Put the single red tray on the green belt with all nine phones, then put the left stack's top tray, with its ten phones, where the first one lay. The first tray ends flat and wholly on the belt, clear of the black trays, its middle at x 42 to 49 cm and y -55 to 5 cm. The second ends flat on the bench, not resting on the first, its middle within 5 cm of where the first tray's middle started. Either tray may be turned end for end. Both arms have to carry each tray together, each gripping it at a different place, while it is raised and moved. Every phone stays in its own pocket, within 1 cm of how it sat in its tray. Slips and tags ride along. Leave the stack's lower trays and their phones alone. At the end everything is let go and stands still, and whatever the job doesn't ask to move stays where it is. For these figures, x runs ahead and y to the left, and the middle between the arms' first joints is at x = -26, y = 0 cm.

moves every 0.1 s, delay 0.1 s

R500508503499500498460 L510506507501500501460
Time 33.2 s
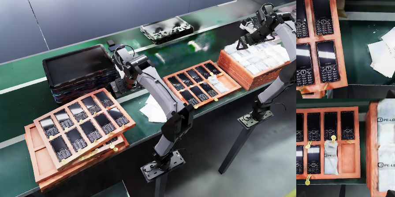C549 R628675502477587544590501544092 L469677420478588542588500547092

R500515506498500497460 L521512513502500502460
R500527511496501495461 L536520523503500504460
R500534515495501493480 L542518527507497508481
R499538518495501492490 L542517531510494510490
R498538519496500492500 L538516533511491510500
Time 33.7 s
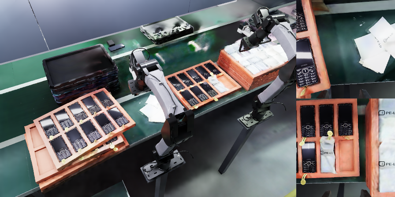C549 R628685505483591537590499543034 L488689428482589541593501537034

R499536520496501492500 L534516536512489510500
R499536520497501492500 L534516538513488510500
R499536520497501491500 L535517539514488509500
R499538519496501491500 L535520540513488508500
R500537519496501492500 L535523541512488508500
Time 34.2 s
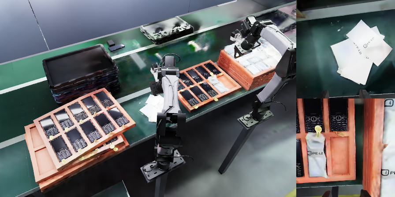C549 R628699510492595531590494543034 L507699439475585547593507536034

R500539518496501492500 L537523541512489508500
R500539516497501492500 L538523541513490508500
R500539516497501492500 L538524540513491508500
R500539516497501493500 L538525539513492507500
R501540515498501494500 L539525540513492507500
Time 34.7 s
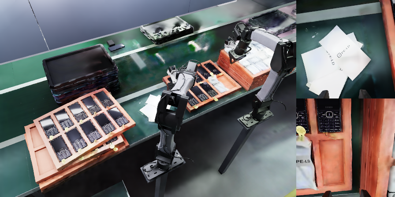C549 R629715516501597524589488543034 L526713452467580550591513538034

R502541513498501495500 L538526541514493506500
R503541512499500496500 L539524543515493506500
R503538512500500497500 L529525538515494504500
R504535510 L520527533514494503500
R504529509 L508524524512495502500
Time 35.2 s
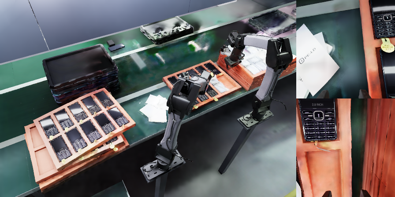C549 R629730520505598521589486543034 L542732463461575554590518541034

R504525508 L502523519510495502500
R504519507 L499519513508496502500
R505516505 L496517508506496503500
R506511503 L494510505505497503500
R506509500 L494504503504497503500
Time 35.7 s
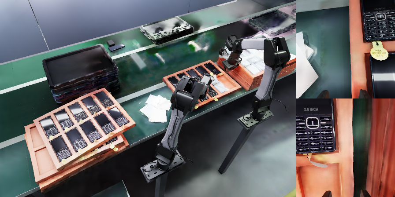C549 R628738523505597523589486543034 L544741468461572557589514543034

R506507498498500498500 L493501502503497504500
R506507497497500498500 L493500502503497504500
R506507497497500497500 L493501501502497504500
R506507497497500497500 L493501501502497504500
R505505497498499498500 L494502500502497504500
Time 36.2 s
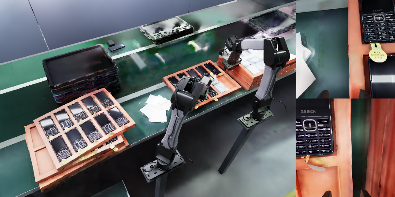C549 R629739523505597523589485543034 L544741469460571559589514544034

R503502497 L495501500501498503500
R502501497 L497500500
hold
hold
hold
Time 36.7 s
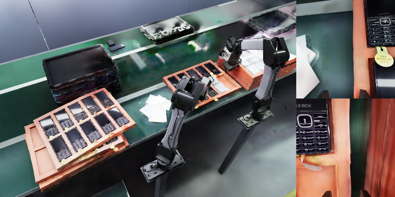C549 R630740523506597522589484544034 L543741469457568559587516546034

hold
R500502502 L501498504497501505500
R500504505 L503495509495502510500
R500504505 L503494509495502509500
R499507505 L503494505494502511500
R499507505 L500498499493502512500
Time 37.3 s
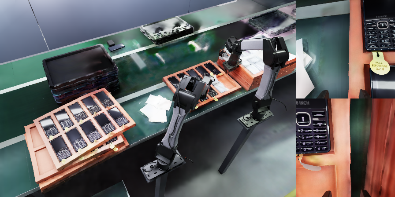C549 R630741523507598521588485544034 L543742472453567558586520547034

R498508505 L501503498493503511500
R498508504 L501505497494503508500
R499508504 L501503497495503506500
R499508504 L501502499497502504500
R499508504 L502504499497503504500
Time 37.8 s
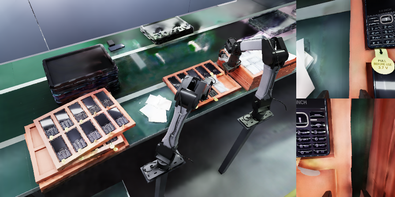C549 R630743523507598521588484544034 L543745472449565555584528546034

R499507504 L502505499497503503500
R498507503 L502505499496502503500
R498507502 L501505498496502502500
R498507501 L501505498495502502500
R498507501 L501505499496502502500
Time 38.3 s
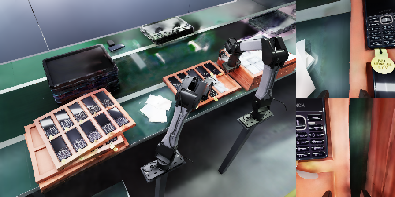C549 R630743524507597522588484544034 L543745472447564556584529546034

R498507501 L502505499496503502500
R498507500 L502505499496502501500
R498507500 L502505499496502500500
R499506499 L502505499496502500500
R499506498 L502505499497501499500
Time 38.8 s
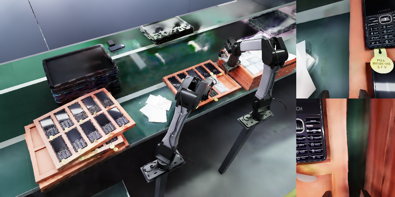C549 R630743525508597523588483543034 L543744472447564556584531545034

R498506498 L502505498
R498506498 L502505498
R499506498 L502505498
R498506498 L502505499
R498507498 L505505502498501499500
R498509498 L508504505
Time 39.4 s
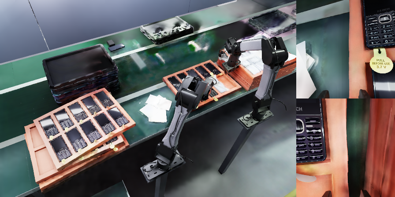C549 R630743525508597524588482543034 L543744472446564555584532544034

R498510497 L514505507
R498511497 L518505510
R498511497 L523506512501501497500
R498512497 L528506515503501494500
R498514497 L529507515505501491500
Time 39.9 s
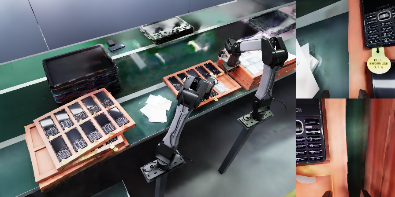C549 R630743525508597524588482543034 L544744472441563551581543541033

R498515496 L529507516507501489500
R498516496 L527506514507501487500
R498517496 L527505513508501486500
R497518496498500502500 L526508513510501483500
R497519496497500502500 L524510512512501479500
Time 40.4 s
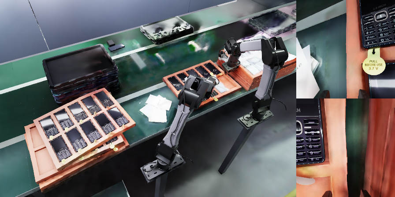C549 R631744525508597525588481543034 L544744473439562550579547540032

R497520496497500503500 L520512510515501473500
R497520495497500503500 L516514508518501467500
R497521495497500503500 L513515506517501464500
R497521495496500503500 L512516504515502462500
R497521495496500503500 L509517503512503466500
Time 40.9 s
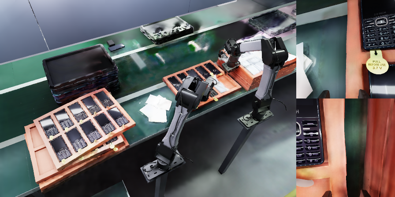C549 R631744525509596526588480543034 L544745473449562559585526545032

R497521494495500503500 L506517501509503469500
R497521495495500503500 L506515501505503477500
R497521495495500503500 L506514500502503483500
R497521494495500503500 L506514500499502487500
R497521494495500503500 L506513500499502488500
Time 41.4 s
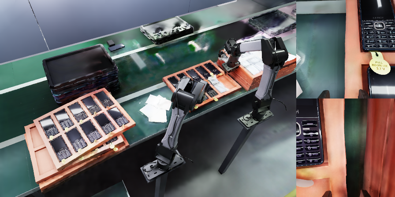C549 R631744525509596526588480543034 L544746472462564567589504546032

R497521494495500503500 L506513500498502488500
R497521495495500503500 L506513500498502488500
R497521495495500503500 L506513500498502489500
R497521495495500503500 L506513500498502489500
R497521495495500503500 L506513500498502489500
R497521494495500503500 L506513500498502489500
R497521494495500503500 L506513500498502489500
R497521495495500503500 L506513500498502489500
R497521495495500503500 L506513500498502489500
R497521494495500503500 L506513500498502489500
R497521495495500503500 L506513500498502489500
R500500500500500500500 L500500500500500500500
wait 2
R500503499
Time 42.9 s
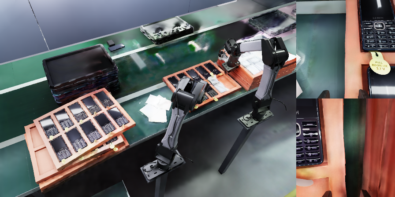C549 R631743526510596527588479543034 L544746472462564567589504546032

R500503499
R498499498500500501500 L500496500
R497495497501500501500 L500492500
R498492496505501502500 L499487498497500502500
R498490494508502504500 L499483497494500504500
R498489493509502504500 L499481497493500504500
R498488492508502504500 L497479496494499506500
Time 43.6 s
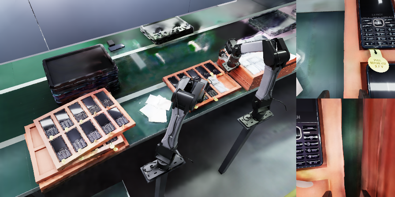C549 R631743526508594533588478541034 L544746472463567564589507545033

R498488494507502503500 L495480496497499506500
R498488495506502503500 L494481497498499505500
R497489496504502503500 L494482499500498504500
R498489496502502503500 L496481502502498503500
R498490495501502502500 L497481504504498502500
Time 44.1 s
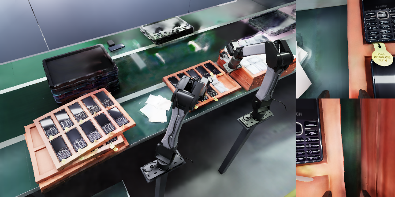C549 R631742525507592538589476540034 L544745470460571558589515543033

R498490495501502502500 L497481504505498502500
R498490496501502502500 L497481504505498501500
R499490498 L497481505506498501500
R498490501 L498482505506498501500
R497493502 L497483504506498501500
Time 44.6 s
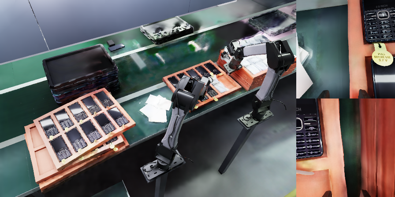C549 R632741523507592538590478537034 L543744470459571557589516543033

R497495503 L498484504505499500500
R497497503 L499486503504499500500
R497497503 L500490502503500499500
R497497503 L500495501
R497497503
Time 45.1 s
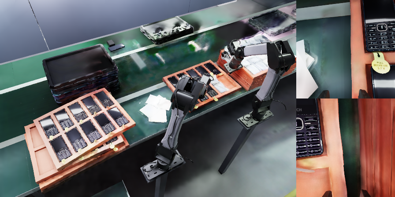C549 R632741523507592538590478537034 L543740471458568560588515545033

R498497503 L500502499
R498497503 L500503499
R498497503 L500503499
R499497503 L500503499
R499497503 L500503499
R499498502 L500503499
L500503499
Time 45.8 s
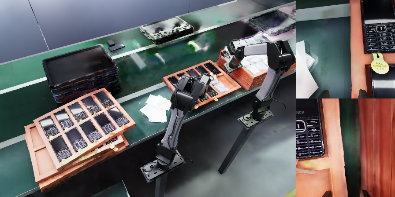C549 R631740523507592538590478537034 L543740471458568560588515545033

L500503499
L500502499
R498500502501499500500 L502504500496500505500
R496500502502499500500 L505505500493500511500
R497503502 L506507501491500514500
R498506502 L504516500490500516500
R500508503 L497523494491499514500
R500510501 L493524493492499511500
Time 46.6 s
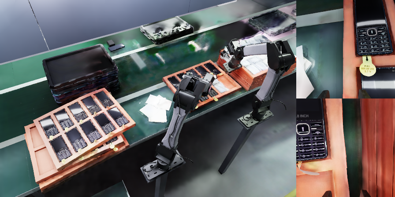C549 R630740524506592540590478538034 L546739473454567558587523544033

R501512499 L495520495495499507500
R502515498 L497519497497499505500
R502517496 L498521497497499505500
R502518495 L498522497497500505500
R503518494 L498520497497500504500
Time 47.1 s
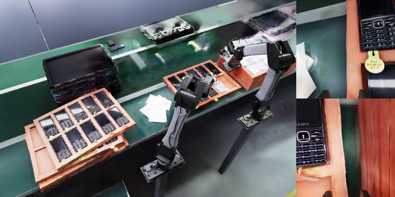C549 R629739526505590542590477537034 L545742472450567556586528543033

R503517494497500498500 L498517497497500504500
R503517494497500498500 L498517497497499504500
R503517493497500498500 L498517497498499504500
R503517493497500498500 L498517497497499504500
R503515494497500498500 L499514497498500503500
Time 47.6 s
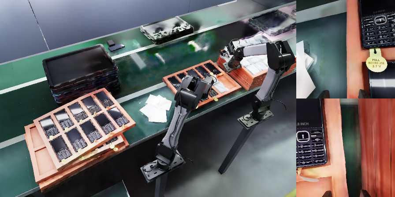C549 R629740525505590543590477537034 L544744472449566555585530543033

R502511497 L500507499
R502507499 L500507499
R501504499 L500507499
R501502500 L500507499
L499507499
